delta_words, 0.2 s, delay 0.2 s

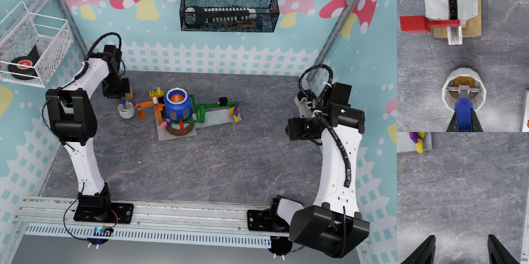R 325 615 420, -5 87 49, 100 0 9, 54. L -318 725 660, -6 97 24, 98 1 20, 12. Camera 845, 1 83 56, 100 -1 0

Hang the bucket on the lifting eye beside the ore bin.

R right 0 open 1 L left 11 up 9 away 17 tipaway 3 ccw 4 tipleft 2 close 12
